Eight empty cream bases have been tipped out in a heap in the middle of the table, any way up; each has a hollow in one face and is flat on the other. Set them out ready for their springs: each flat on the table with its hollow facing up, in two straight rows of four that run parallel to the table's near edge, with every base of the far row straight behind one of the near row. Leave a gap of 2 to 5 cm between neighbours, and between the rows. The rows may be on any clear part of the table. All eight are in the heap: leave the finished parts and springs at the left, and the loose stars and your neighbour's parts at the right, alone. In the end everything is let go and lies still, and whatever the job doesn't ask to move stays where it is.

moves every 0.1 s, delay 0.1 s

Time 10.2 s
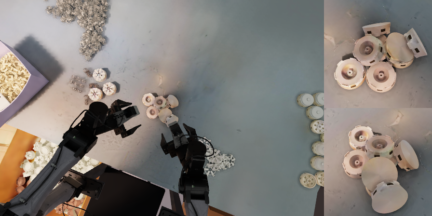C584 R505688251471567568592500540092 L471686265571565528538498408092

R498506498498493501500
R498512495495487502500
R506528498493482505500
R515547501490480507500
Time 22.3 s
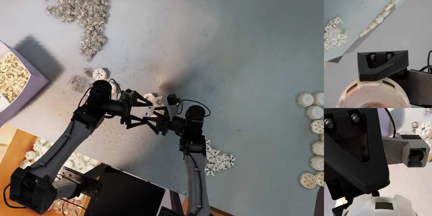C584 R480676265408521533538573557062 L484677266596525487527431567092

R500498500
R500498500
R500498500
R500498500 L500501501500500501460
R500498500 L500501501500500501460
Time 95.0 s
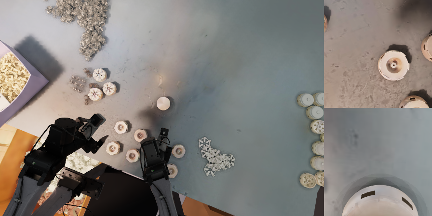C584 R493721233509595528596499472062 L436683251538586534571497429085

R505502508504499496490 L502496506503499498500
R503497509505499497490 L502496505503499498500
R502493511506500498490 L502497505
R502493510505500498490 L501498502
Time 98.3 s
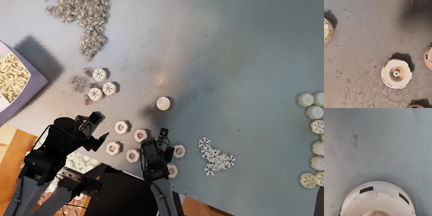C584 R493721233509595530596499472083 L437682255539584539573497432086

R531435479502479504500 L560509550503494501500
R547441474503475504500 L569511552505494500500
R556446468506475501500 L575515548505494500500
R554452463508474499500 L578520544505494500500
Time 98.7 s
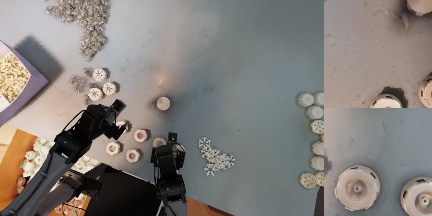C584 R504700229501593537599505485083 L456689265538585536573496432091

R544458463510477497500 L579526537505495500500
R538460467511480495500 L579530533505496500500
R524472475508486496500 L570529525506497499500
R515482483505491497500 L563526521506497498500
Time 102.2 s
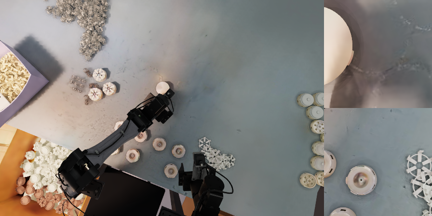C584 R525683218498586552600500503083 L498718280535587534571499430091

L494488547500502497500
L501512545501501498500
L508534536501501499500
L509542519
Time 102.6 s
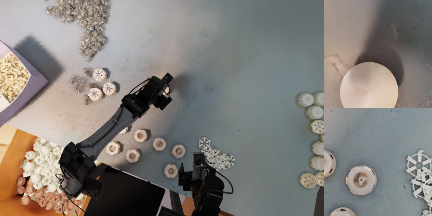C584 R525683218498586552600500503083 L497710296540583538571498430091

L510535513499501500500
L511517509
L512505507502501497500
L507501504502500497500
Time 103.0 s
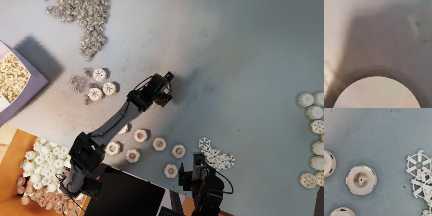C584 R525683218498586552600500503083 L498720299538586535571498430091

L502503504502498498500
L502504503
L501504503
L501505502
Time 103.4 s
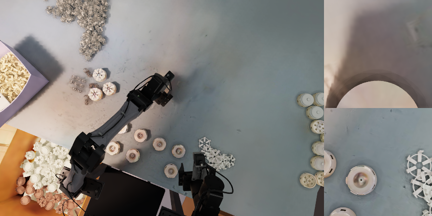C584 R525683218498586552600500503083 L499720300538585536571498430091

L501505502
L500505502
L500505502
L500505502
L500505501
L500505501
L500505502
L500505502
L500505501
L500505502
L499508502501497500500
L498511502501496500500
L498512502501496500500
L499512502501496499500
L499511501501497500500
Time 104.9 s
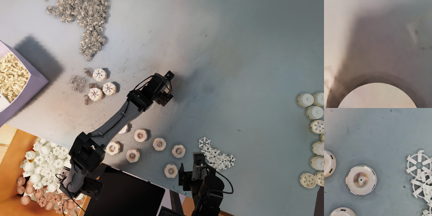C584 R525683218498586552600500503083 L499720300539585537571498430091

L499511501501497500500
L498510501501497500460
L498510501501497500460
L498510501500497500480
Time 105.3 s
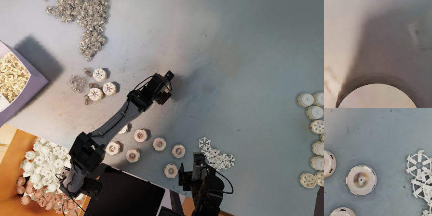C584 R525683218498586552600500503083 L499720300539584537572498430067

L498510500500497500490
L498510500500497500490
L498510500500497500490
R495499500498503506505 L501486500501496497490
R491497501497506513505 L504461500501495494490
R485495505494513526507 L522441499502493479490
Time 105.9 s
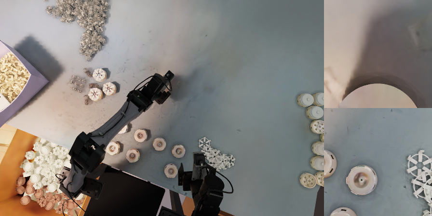C584 R524684219497586551600502502086 L499720300539584537573497431063

R481490508491519536505 L539420498503491465490
R480487512488523542500 L551406491502490448490
R478487513485526546500 L557404482500490437490
R479486512482527547500 L550412469493494435490
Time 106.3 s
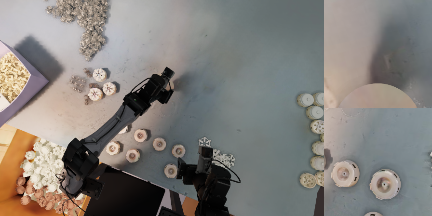C584 R522682224479586547594531484091 L506706298556572542576476440063

R479485512480527548500 L544415463490498435490
R481483512478527548500 L533413454487503438490
R482482513476527548500 L525407448486507439490
R484480513474527549500 L515404440485513442490
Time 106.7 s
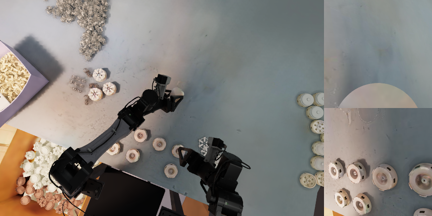C584 R519680231456579542566561455091 L514695286582542539557432453063

R485479514472526549500 L507403434485517444490
R487478514470526549500 L498413430485520451490
R489477514469525550500 L491422427485522457490
R492476515467523550500 L489438438488519468490
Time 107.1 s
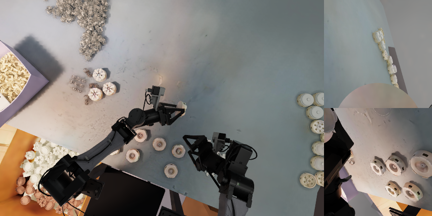C584 R519677239436565540522567429091 L515681269597509525517407468063

R495475516466522550500 L488451450492515476490
R498476517466520549500 L491464468497509485490
R500478515466519547500 L493474481500505490490
R504482518473516539500 L496481489502503494490
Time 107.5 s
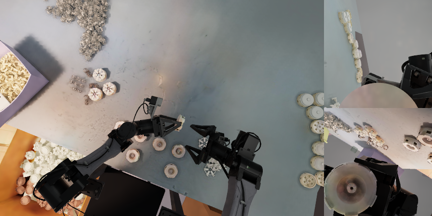C584 R521674247421545542481546413091 L513675257599494514497402480063

R507485522479514531500 L496485493503502495490
R494486523488509520500 L497484493504501495490
R482486524496505512500 L497482494504501495490
R470494522499503506500 L498492498503500498490
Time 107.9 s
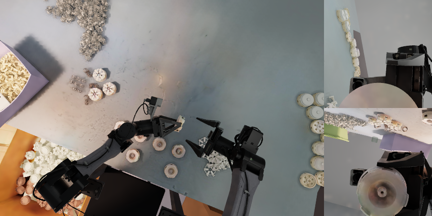C584 R524673253418533547460524412091 L513675257599494513496402481063

R460501519499501503500 L500503502501500500490
R463496512499500502500 L499502502
R473492507500500500500 L500502501
R485490501499500500500
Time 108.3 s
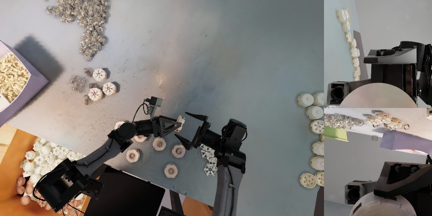C584 R513678258416531545459519411091 L513675257599494513496402481063

R490491497
R495493496
R497496496498500501500
R497496496
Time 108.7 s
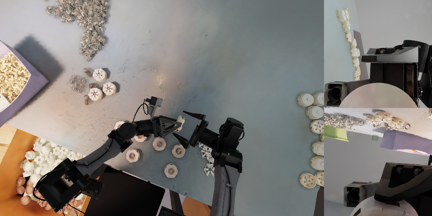C584 R512678259416531545459519411091 L513675257599494513497402481063

R496495496
R495495496 L500497500
R495495496 L500497499
R495495496 L500497499
R495495496 L500497499
R495495496 L500497500
R496495496 L500497500
R496495496 L500497499
R496495496 L500496499
R496495496 L500496499
R496495496 L500497499
R497495496 L500497499
R497495496498500501460 L500497500
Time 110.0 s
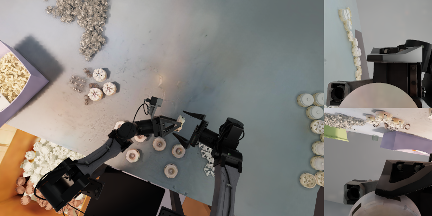C584 R512678259416531545459519411091 L513676257599495513497402482063

R497495496498500501460 L500496500
R496495496498500501479 L500496499
R496495497499500500490 L500497498
R497495497499500500490 L500497498
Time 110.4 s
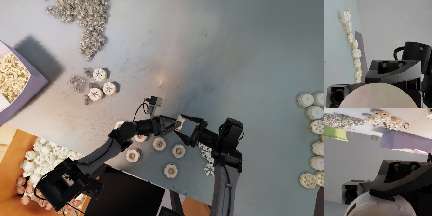C584 R512678259416531544459518410063 L513676258599494514497402481063

R497495497499500500490 L500497498
R498495497 L500497498502501499523
R497495497 L500497498502501499523
R497495497 L500497498501501499516
R497495497 L500497499
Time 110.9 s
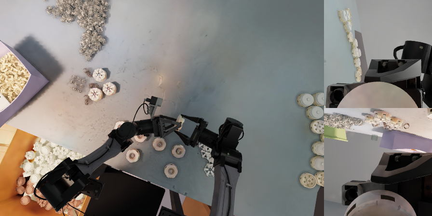C584 R512678259416531544459518410063 L513676257599494513497402481084

R497495497 L499498499
R497495497 L499498500
R505506493499498495490 L491499502502500502500
R512517488499497489490 L483501504503501504500
R500523479502491476490 L464514517507496513500
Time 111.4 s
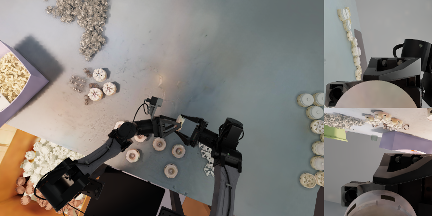C584 R512678258416532544461520410063 L513676257599494512497402480085

R488528471505486466490 L446526530509490522500
R474532467507480459490 L430529538516484532500
R465530463510476455490 L422530538522481539500
R465525465514473454490 L418525530524485543500
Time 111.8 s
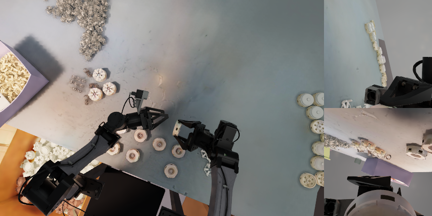C584 R509688252425554537480535409063 L497680268597511524518407469085

R473522469517472453490 L414523524524488546500
R482522471517472453490 L409525512519493548500
R487522471517471454490 L406524501515497549500
R491518471518470454490 L406519487511503549500
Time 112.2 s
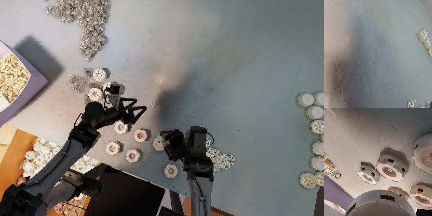C584 R495696241443578526525546415063 L472683277582538542555431453085

R495515473519469454490 L405515476508508548500
R499510475520469454490 L407512462503513546500
R502507477520468455490 L409511452499516545500
R504504479520469455490 L416507442495519541500
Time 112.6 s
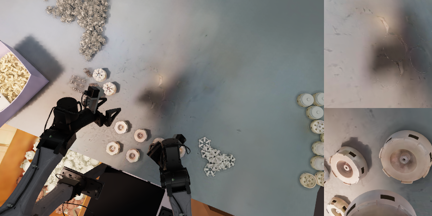C584 R488702229469592523568539438063 L444684275562563547576467444085

R506501481520469456490 L422503436492521537500
R505498483520471460490 L436498441492519529500
R504494486519474464490 L448494448492516522500
R501495494518480473490 L468494462494510514500
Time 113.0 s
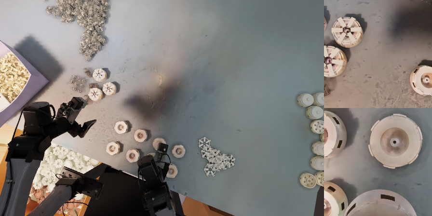C584 R485706218494595531595515471063 L421683265544581539574492433085

R497497501517485481490 L481493475496504508500
R498514506512491488490 L492496482497501504500
R498528508508495492490 L494496487497499502500
R502532506505498494490 L496498487496499502500
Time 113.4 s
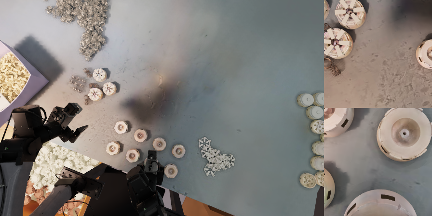C584 R483711214503592539599502489063 L416682261540584536570497429085

R504532503502499494490 L497499486496499501500
R505519502502500494490 L498500492498498500500
R505508503502500495490 L499500499500498500500
R502502503502500497490
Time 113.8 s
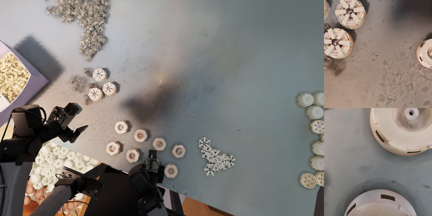C584 R484721212505593537599499490063 L416682261540584536570497428085

R500501501501500499490 L499501497
L499502495498498500500
L499502494497498500500
L499503493497498500500
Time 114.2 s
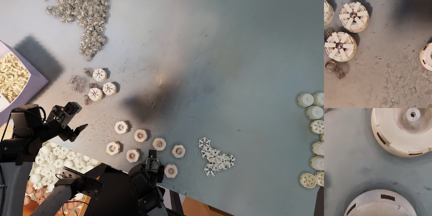C584 R484721213505593538600499490063 L416681263540584538570499428085

L499503493497498500500
L499503493497498500500
L499503493497498500500
L499503492497498500500
L499503492496498500500
L499503493497498500500
L499503493497498500500
L499503493497498500500
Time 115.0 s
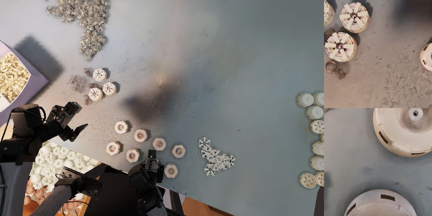C584 R483721213505592538600499490063 L416681263540583538570499428085

L499503493497498500500
L499503493497498500500
L499503493497498500500
L499502493497499500500
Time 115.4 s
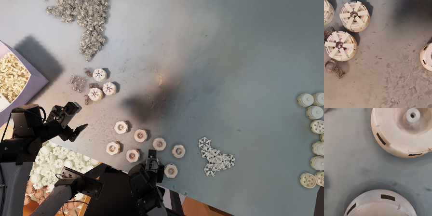C584 R484721213505592538599498490063 L415682263540584538571499429085

L499500494
L500500494
L500500495
L500500495
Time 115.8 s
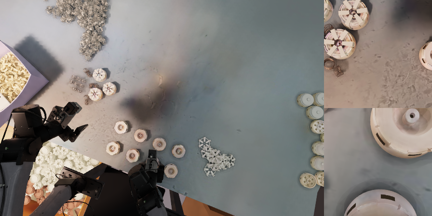C584 R484721213506592538599498490063 L415682262539584537571498430085

L500499495
R500500500500500500521 L500499495
R500500500500500500521 L500499495
R500500500500500500514 L500499496
L500499496
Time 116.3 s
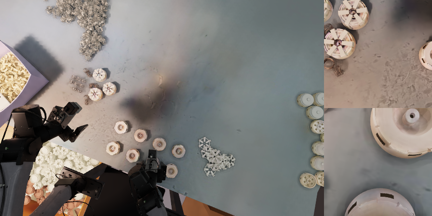C584 R484721213506592538599498490083 L415682262539584537571498430085

L500499496
L500499497
R502489492497500499500 L500499497
R503479485494499498500 L500499497
R510465483492494500500 L500499497
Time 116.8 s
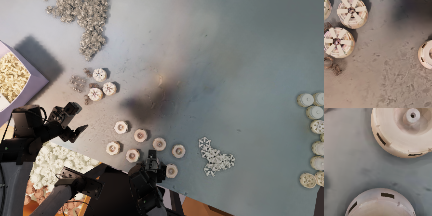C584 R484721212506593537600497491083 L415682262539584536571497430085

R516451486492489502500 L500499497
R532448496494485506500 L500499498
R547453504494483508500
R560459502496483508500
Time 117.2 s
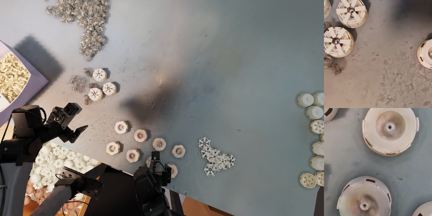C584 R491709213502593536600499495083 L415682261539585536571497430085

R560459499499481509500
R559455494505480508500
R558450493511480507500
R557448489515482504500
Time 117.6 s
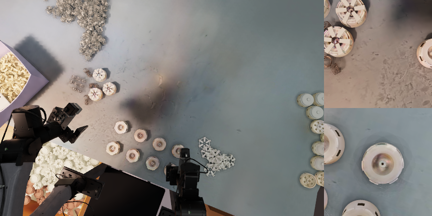C584 R517698215497593536600503498083 L415682261539585536571497430085

R556447487517485501500
R545453486516488499500
R535458487515492498500
R516469491511493499500
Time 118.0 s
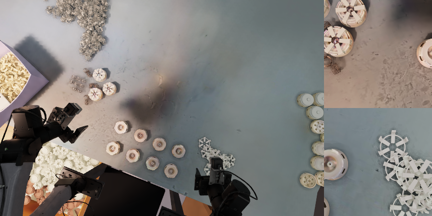C584 R541686212499588548600501500083 L415682261539585536571497430085

R504475495508495501500
R497488499504496501500
R497498501502498502500
R497498501
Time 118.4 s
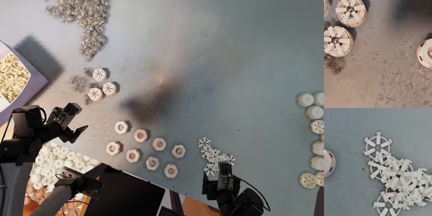C584 R546684210501586550600499501083 L415682261539585536571497430085

R497498501502498502500
R497498501502498502500
R497498501502498502500
R497497501502498502500
R497497501502498502500
R497497501
R497497501
R497497501
R497497500
R497497500
R497498500
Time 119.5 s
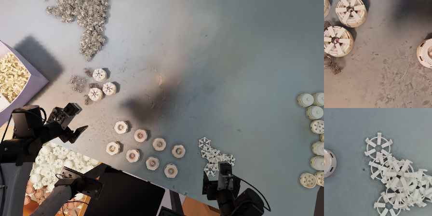C584 R546684210500586551600499502083 L415682261539585536571497430085

R497498500
R497498500
R498498500
R498498500
R498498500
R498498500
R498498500
R498499500
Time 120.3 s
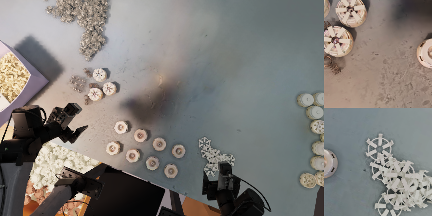C584 R546684210499586551600500502083 L415682261539585536571497430085

R498499500
hold
hold
hold
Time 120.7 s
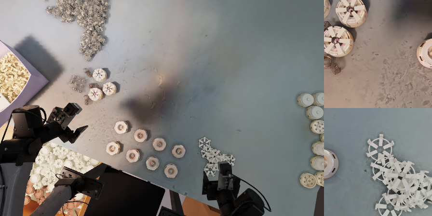C584 R546683210499586552600500502083 L415682261539585536571497430085

hold
hold
hold
hold
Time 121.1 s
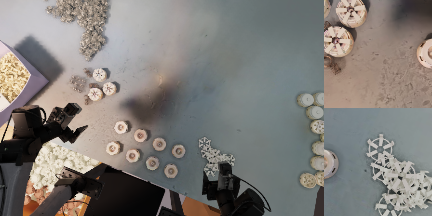C584 R546683210499586552600500502083 L415682261539585536571497430085

done
